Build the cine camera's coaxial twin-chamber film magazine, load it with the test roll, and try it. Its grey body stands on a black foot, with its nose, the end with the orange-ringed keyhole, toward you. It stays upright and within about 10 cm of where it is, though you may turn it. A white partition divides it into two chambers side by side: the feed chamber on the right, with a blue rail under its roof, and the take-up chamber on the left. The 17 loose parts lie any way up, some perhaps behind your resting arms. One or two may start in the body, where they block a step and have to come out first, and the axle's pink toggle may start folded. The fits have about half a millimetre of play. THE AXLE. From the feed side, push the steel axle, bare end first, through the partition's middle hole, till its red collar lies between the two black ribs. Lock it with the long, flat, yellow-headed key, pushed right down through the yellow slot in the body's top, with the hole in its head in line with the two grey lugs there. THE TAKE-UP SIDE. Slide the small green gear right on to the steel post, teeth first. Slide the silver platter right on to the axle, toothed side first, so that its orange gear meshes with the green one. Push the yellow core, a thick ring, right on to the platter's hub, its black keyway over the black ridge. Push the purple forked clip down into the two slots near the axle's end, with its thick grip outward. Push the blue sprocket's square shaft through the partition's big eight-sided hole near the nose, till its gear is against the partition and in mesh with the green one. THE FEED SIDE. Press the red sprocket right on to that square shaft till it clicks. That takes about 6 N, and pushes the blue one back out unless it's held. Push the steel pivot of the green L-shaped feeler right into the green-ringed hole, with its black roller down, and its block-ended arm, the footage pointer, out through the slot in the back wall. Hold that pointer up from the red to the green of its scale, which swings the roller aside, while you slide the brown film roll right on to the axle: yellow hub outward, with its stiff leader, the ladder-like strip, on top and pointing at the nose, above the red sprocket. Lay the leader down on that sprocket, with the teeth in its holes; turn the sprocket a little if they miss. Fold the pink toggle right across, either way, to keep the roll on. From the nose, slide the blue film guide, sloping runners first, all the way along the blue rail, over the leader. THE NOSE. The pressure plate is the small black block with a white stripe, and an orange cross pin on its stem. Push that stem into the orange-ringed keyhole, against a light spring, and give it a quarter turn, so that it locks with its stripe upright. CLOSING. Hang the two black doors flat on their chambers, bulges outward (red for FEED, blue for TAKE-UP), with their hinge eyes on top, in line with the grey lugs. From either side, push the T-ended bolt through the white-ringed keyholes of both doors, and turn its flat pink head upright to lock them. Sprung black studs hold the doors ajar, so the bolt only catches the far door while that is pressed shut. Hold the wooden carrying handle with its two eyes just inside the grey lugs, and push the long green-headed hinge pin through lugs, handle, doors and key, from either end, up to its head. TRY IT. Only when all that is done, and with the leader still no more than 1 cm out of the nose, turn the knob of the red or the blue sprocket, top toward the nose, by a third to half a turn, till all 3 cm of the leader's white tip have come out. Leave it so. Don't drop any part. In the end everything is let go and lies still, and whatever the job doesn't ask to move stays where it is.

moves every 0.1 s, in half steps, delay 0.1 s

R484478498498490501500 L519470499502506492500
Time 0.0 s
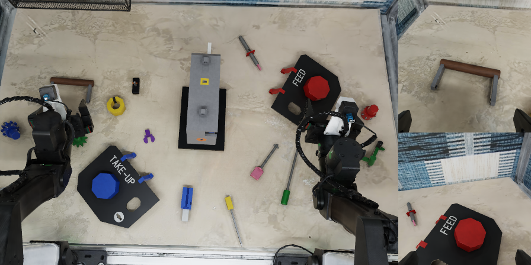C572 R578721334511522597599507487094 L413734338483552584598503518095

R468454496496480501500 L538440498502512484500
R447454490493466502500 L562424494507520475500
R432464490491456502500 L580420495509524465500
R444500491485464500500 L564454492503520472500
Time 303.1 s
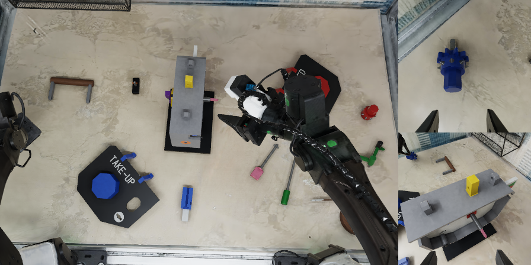C572 R515691322428551547553497585057 L387734319468588534569497573043

L473504491501488513500
L475504491501488513500
L477502492499490512500
L483500495499492510500
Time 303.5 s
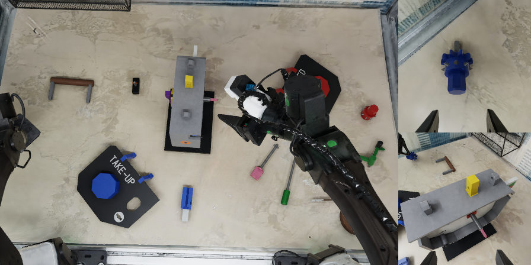C572 R515691322428551547553497585057 L385735318464587533566499575043

L488498499500496506500
L494498498
hold
hold
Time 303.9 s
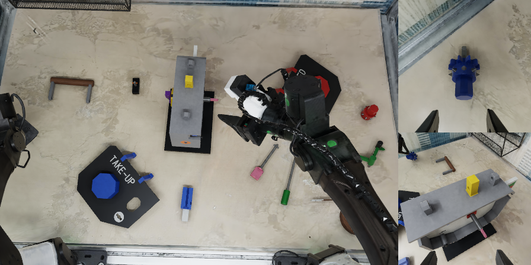C572 R515691322428551547553497585057 L383735318461586533565500576043

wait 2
L497516505
L493530512
L491530512
L492528514499502498500
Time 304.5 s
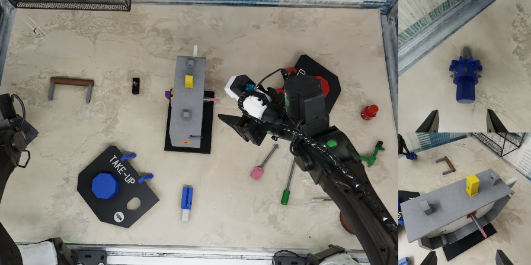C572 R515691322428551547553497585057 L382739318461587531564501577043

L491520516
L493518519
L495516519502506499500
L497512518502506499500
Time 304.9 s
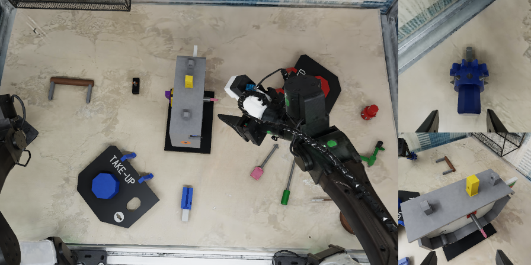C572 R515691322428551547553497585057 L380742319461587530563502578043

L498512516502506499500
L498514516501506498500
L498516514501506496500
L501512513501506496500
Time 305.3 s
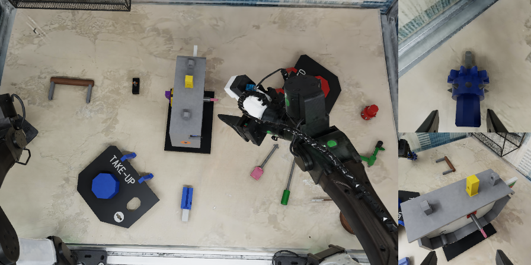C572 R515691322428551547553497585057 L379744320460587530563502577043

L503506511503506497500
L505502512503506497500
L506502508501506496500
L507504506
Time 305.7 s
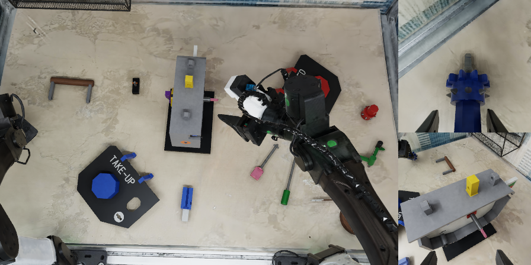C572 R515691322428551547553497585057 L379744321460587531564502577043

L507504506
L505504505
L503500505
L501498504
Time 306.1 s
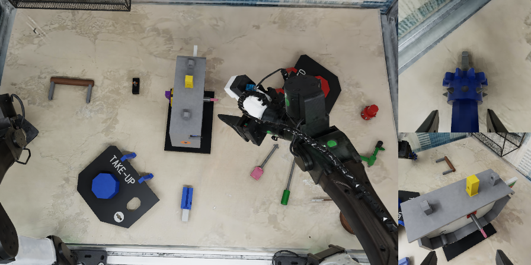C572 R515691322428551547553497585057 L379745321463587531565501576043

L501496504
L499496504
L499496504
L499496504
L499496504
L499496504
L499496502
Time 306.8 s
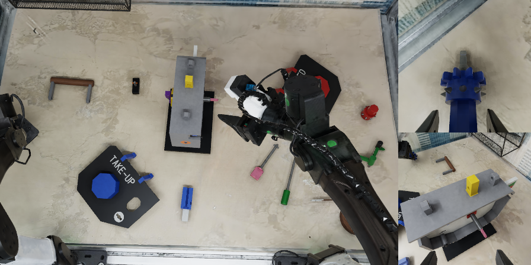C572 R515691322428551547553497585057 L379745322463587531566501576043

hold
hold
L500500500499498502460
L500500500499498502460
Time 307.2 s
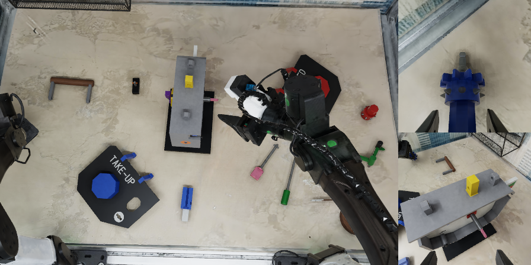C572 R515691322428551547553497585057 L379745322463587532566501576021

L500500500499500502479
L498500499499498502479
L499500498499498502479
L499476498
L498454499
L498434499
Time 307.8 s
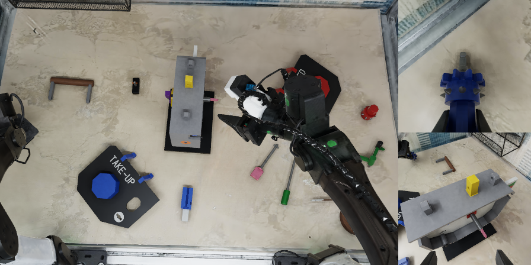C572 R515691322428551547553497585057 L379744321463588530565502576022

L498418501
L501434498
L502462492
L503486488
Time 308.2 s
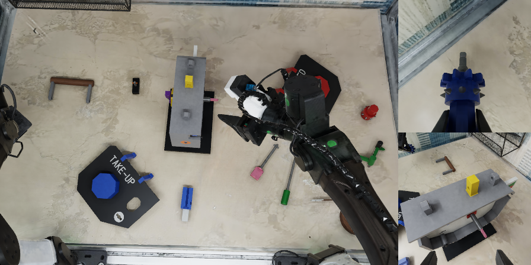C572 R515691322428551547553497585057 L379735323462587532565501576022

L503492490
L502490494
L501488498
L500488500
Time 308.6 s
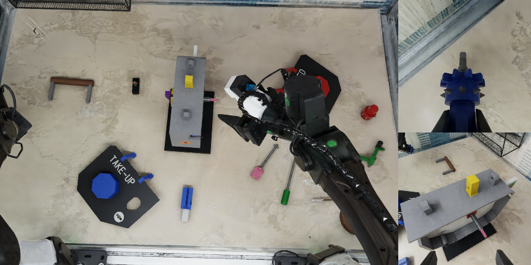C572 R515691322428551547553497585057 L379735322463588530565502576022

L500490500
L500494500
hold
hold
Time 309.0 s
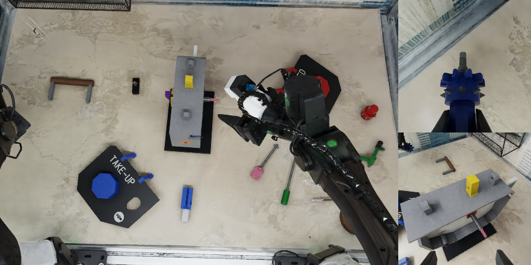C572 R515691322428551547553497585057 L379733322462587531565501576022

hold
L519506513502518499490
L536508528505534497490
L549510540507550498490
L556510546509558496490
L557506548513560497490
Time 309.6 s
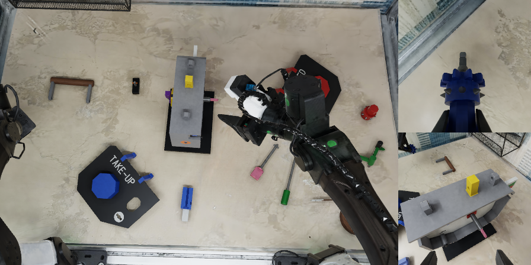C572 R515691322428551547553497585057 L384735325468587537576500565022

L559502549515562500490
L561498550516564500490
L563496550518564503490
L564494548520564503490
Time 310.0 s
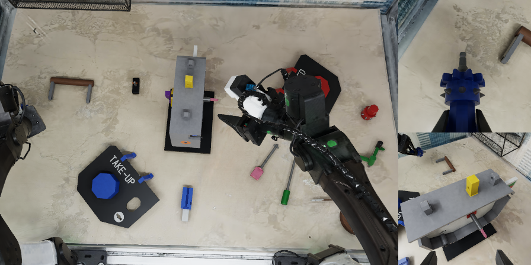C572 R515691322428551547553497585057 L391736330479585548590498543022

L565492544522564504490
L565488542524564504490
L567484543525564507490
L568480541525564507490
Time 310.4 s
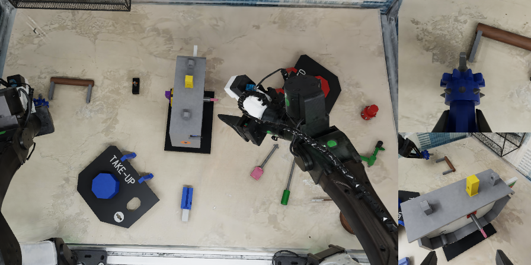C572 R515691322428551547553497585057 L399736334491582557599499517022

L570478539527564507490
L570478533529562508490
L571478529529562508490
L572476525531562508490
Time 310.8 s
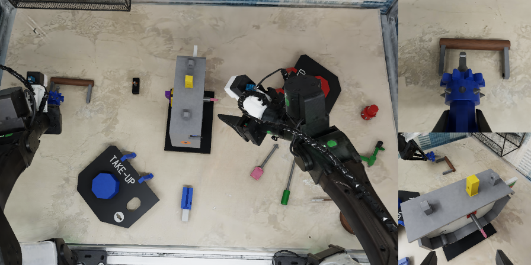C572 R515691322428551547553497585057 L408735337504577564600502491022

L569470527533562509490
L570470523535562509490
L571468519537562510490
L574466516539562510490
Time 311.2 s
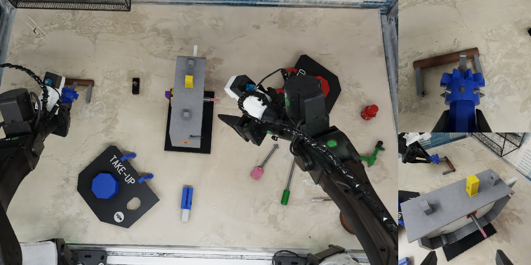C572 R515691322428551547553497585057 L416734339517570569594510467022

L574464511539562510490
L574462509541560511490
L573460507543560511490
L574462501543560511490
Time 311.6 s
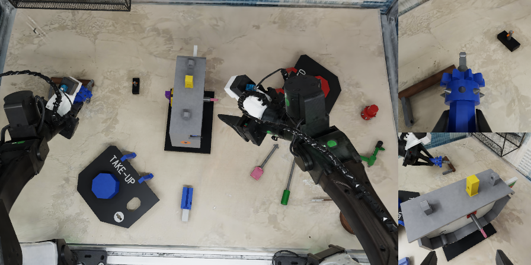C572 R515691322428551547553497585057 L424731339530562572582521447022

L573460499543558511490
L572460494544558512490
L570458492544558512490
L570458488546558512490
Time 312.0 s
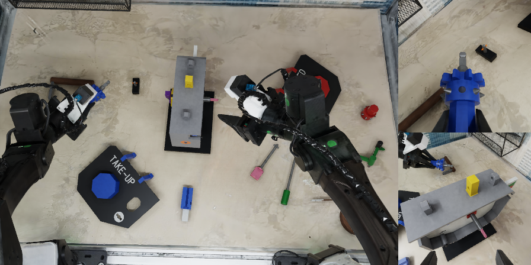C572 R515691322428551547553497585057 L432729339543554572567535434022

L571458484547556510490
L570460477549556511490
L569460475549556511490
L565458474549556511490
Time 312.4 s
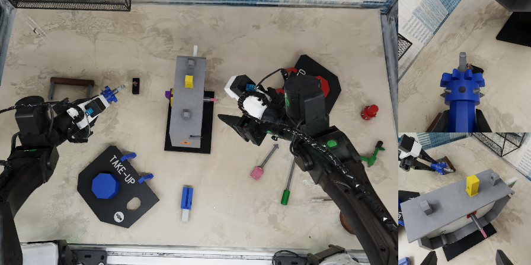C572 R515691322428551547553497585057 L440726336555546570548551429022

L565458472551554510490
L565460466551554510490
L565462459551554510490
L563462459552552508490
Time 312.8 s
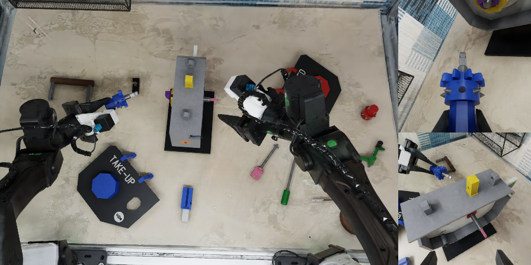C572 R515691322428551547553497585057 L447723333567537565530567432022

L561460456552552508490
L559464451552552508490
L557464449554550508490
L558466445554550506490
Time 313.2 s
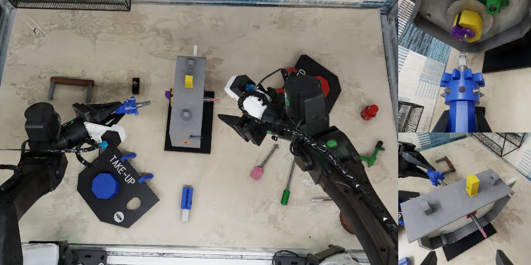C572 R515691322428551547553497585057 L454719329577528558513581443022

L558470445550548505490
L545474454541538503490
L541478463533530501490
L537484469523524500490
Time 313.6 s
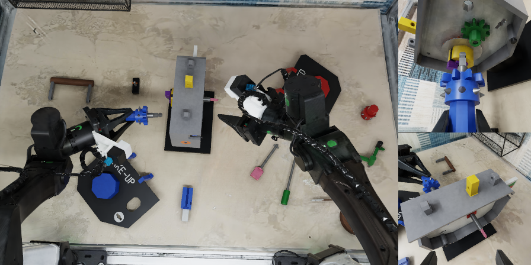C572 R515691322428551547553497585057 L460716324584521550503591458022

L539486471519520499490
L532490473515518498490
L527492476513514499490
L522494481511512499490
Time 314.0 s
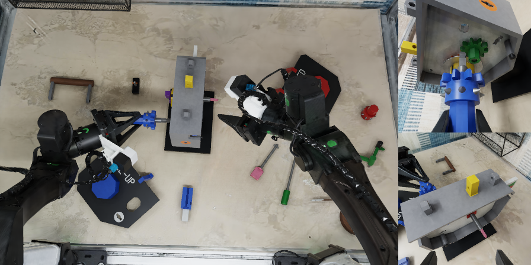C572 R515691322428551547553497585057 L465715322587518546500593463022

L521496483511512499490
L521496483511510499490
L516498486508508500490
L511502489506508500490
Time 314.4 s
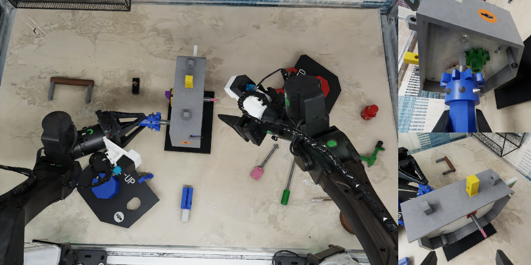C572 R515691322428551547553497585057 L468714321588517544499594467022

L505502491504506499490
L505502491504506499490
L503504490504506499490
L503504490502506499490
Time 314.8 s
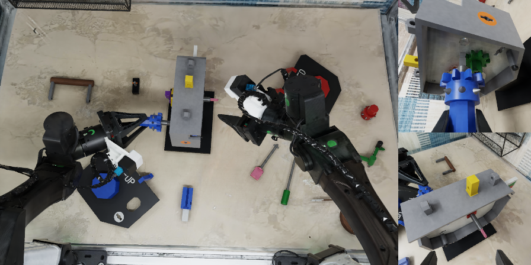C572 R515691322428551547553497585057 L468714321588516544499595468022

L505504491502506499490
L505504491501506498490
L504504493
L502504494
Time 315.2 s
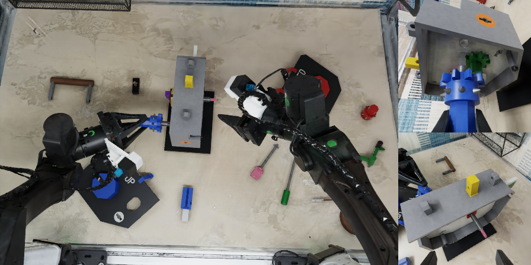C572 R515691322428551547553497585057 L468714320589515543499595469022

L501502496
hold
hold
hold
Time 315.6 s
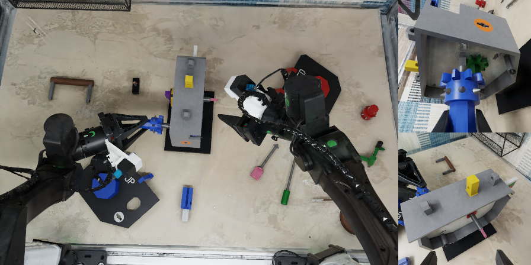C572 R515691322428551547553497585057 L469714319590515542498595469022

hold
L506502502
L512502501
L516500502
L512498503
L504498507
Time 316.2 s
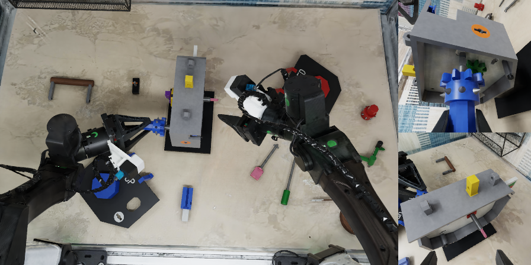C572 R515691322428551547553497585057 L471715318591515540498595469022

L499498510
L499498510
L500498508
L500498508
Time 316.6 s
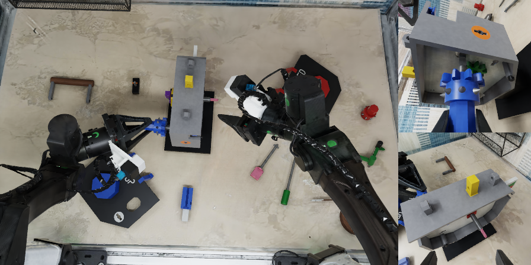C572 R515691322428551547553497585057 L471715319590515540498595469022

L500498508
L498498506
L499498504
L499496502
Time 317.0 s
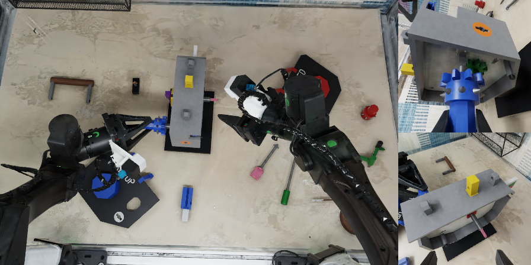C572 R515691322428551547553497585057 L471715319589516542498595468022

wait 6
L502496501
L503496503500502500490
L503496503
L503496503
hold
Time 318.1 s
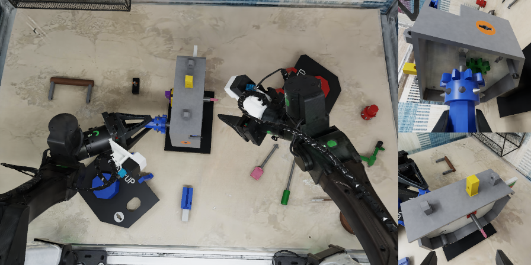C572 R515691322428551547553497585057 L471714320589515542499595469022

L502502499
L507502498
L513502497
L515502498
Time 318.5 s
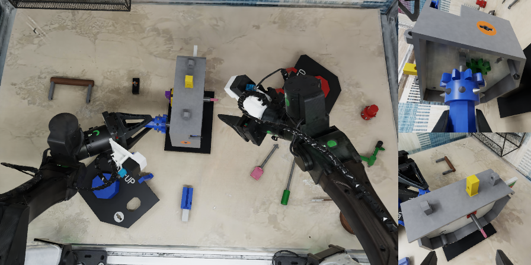C572 R515691322428551547553497585057 L472714320590515541498595469022

L515502500
L510502503
L510502501
L506500500
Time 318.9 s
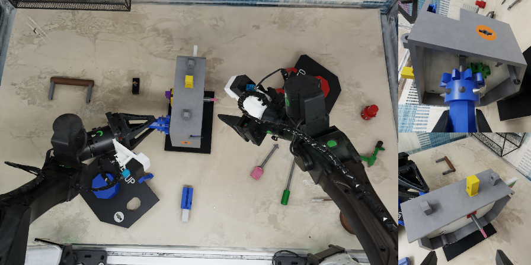C572 R515691322428551547553497585057 L473714320589516542498595469022

L504500499
hold
hold
hold
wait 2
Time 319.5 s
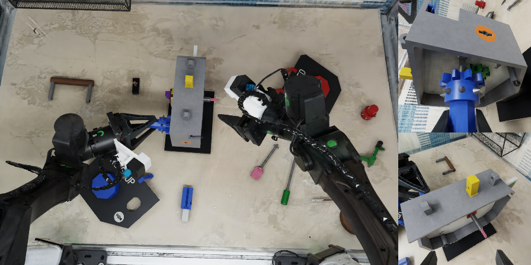C572 R515691322428551547553497585057 L473714320589516542498595468022

hold
L509498498
L515498498
L519498499
L519498499
L515498498
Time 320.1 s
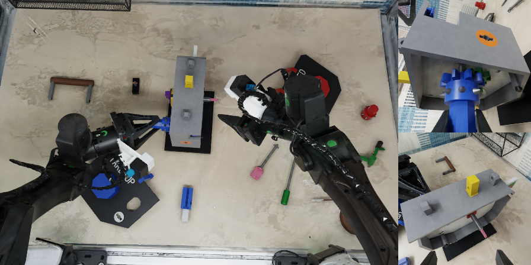C572 R515691322428551547553497585057 L476714320590516541498595468022

L513498497
L513498497
L515498498
L515498498
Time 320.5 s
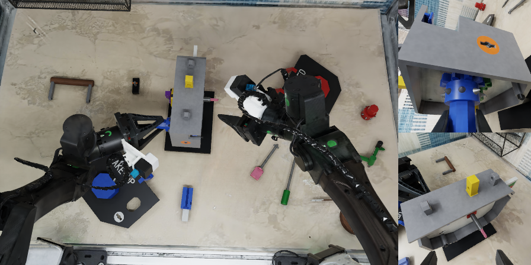C572 R515691322428551547553497585057 L478714319589516542498595468022

L511500499
L507498498
hold
hold
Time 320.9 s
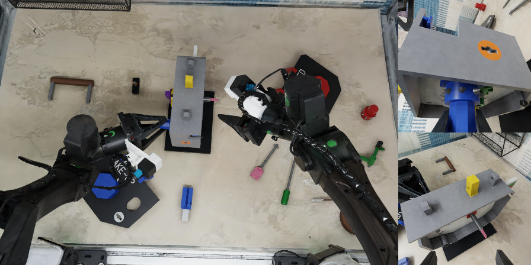C572 R515691322428551547553497585057 L479714319589516542498595468022

hold
L507498498
L513498497
L513498499
L509498498
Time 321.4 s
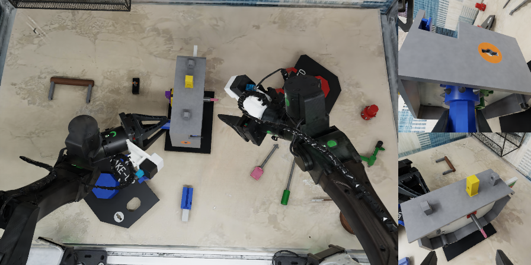C572 R515691322428551547553497585057 L481714319589516542498595468022

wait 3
L504500499
L506500500
L506498500
L504498499
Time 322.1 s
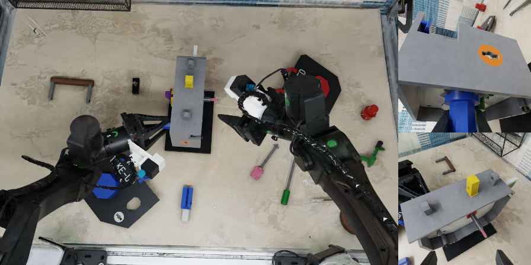C572 R515691322428551547553497585057 L481714319589516542498595468022

L504498499
L504498499
L504500499
L504498499
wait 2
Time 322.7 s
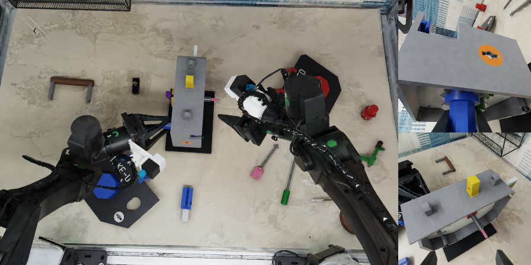C572 R515691322428551547553497585057 L481714319589516542498595468022

hold
hold
R530496498
R559494495499500498500
R584492489497498495500
